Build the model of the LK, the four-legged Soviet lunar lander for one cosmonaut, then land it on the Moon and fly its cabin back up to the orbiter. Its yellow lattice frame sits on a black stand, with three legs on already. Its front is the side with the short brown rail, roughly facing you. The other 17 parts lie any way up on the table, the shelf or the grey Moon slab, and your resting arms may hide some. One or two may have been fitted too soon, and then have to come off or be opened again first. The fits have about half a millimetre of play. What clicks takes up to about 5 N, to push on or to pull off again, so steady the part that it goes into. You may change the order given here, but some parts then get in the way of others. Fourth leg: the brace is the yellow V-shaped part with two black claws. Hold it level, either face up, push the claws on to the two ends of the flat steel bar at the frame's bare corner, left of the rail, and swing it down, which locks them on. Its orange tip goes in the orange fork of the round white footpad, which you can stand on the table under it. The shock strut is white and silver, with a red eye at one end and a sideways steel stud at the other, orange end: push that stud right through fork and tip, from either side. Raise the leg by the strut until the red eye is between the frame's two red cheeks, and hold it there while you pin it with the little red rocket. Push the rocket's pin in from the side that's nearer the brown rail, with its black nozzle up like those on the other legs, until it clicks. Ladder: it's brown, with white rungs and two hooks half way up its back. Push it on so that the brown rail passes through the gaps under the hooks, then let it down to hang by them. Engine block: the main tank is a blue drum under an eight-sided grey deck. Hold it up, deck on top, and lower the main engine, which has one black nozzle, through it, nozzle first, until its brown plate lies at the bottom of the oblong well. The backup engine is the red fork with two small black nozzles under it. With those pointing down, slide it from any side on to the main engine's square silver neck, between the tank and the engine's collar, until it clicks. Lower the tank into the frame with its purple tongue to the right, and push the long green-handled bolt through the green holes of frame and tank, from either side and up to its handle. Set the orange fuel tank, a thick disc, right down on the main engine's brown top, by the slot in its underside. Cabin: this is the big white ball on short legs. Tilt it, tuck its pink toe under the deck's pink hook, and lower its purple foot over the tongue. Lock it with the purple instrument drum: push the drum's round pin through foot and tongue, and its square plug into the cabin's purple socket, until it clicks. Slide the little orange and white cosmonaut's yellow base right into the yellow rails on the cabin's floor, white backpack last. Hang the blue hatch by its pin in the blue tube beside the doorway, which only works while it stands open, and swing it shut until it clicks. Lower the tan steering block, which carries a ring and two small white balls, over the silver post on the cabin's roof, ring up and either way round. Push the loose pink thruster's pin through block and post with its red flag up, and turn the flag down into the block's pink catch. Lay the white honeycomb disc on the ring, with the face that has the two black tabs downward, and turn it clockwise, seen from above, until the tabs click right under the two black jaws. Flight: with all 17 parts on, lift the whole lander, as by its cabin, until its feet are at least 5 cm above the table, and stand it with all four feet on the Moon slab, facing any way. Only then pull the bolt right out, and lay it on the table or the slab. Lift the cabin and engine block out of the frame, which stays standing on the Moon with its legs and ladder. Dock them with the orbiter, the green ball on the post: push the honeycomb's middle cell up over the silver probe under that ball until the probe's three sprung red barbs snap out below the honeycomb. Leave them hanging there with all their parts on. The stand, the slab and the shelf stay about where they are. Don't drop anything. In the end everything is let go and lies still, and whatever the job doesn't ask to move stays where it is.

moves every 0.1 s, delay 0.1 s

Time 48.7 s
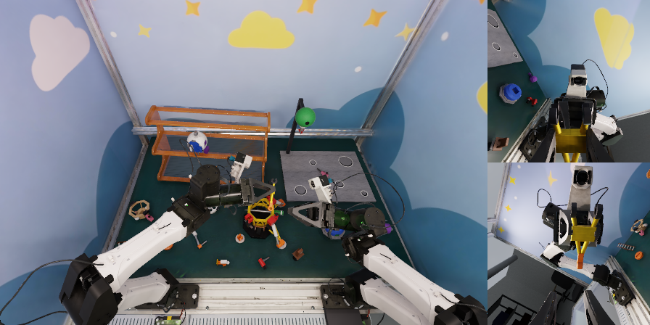C550 R535638319402481507486589543026 L525633333598507518514409460029

R500508502496500498500
R500504501
R500503501
R500502501
